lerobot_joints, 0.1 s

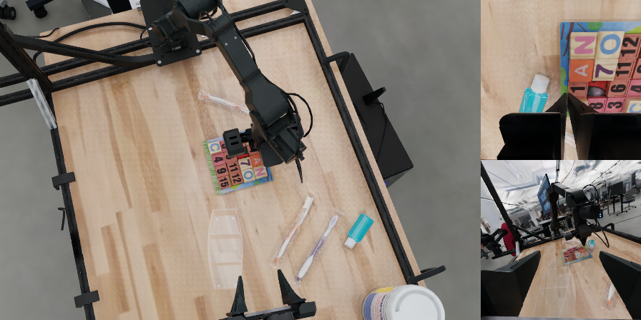R joints -5 0 -1 1 0 17, 26 -216 185, 11 99 -1, 95 -11 -28, 80. L joints 21 120 87 -59 1 22, 135 103 34, -2 3 -100, -100 2 2, 0. Camera -28 -254 1156, 9 28 -96, 96 -29 0
{"right_j1.pos": -5.0, "right_j2.pos": -0.3, "right_j3.pos": -1.0, "right_j4.pos": 1.1, "right_j5.pos": 0.0, "right_j6.pos": 17.1, "right_grip.pos": 100, "left_j1.pos": 21.0, "left_j2.pos": 119.8, "left_j3.pos": 87.1, "left_j4.pos": -59.0, "left_j5.pos": 0.9, "left_j6.pos": 22.4, "left_grip.pos": 0}

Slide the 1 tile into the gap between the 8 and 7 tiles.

{"right_j1.pos": -5.0, "right_j2.pos": -0.3, "right_j3.pos": -1.0, "right_j4.pos": 1.1, "right_j5.pos": 0.0, "right_j6.pos": 17.1, "right_grip.pos": 100, "left_j1.pos": 21.1, "left_j2.pos": 121.8, "left_j3.pos": 86.8, "left_j4.pos": -56.8, "left_j5.pos": 0.4, "left_j6.pos": 22.5, "left_grip.pos": 0}
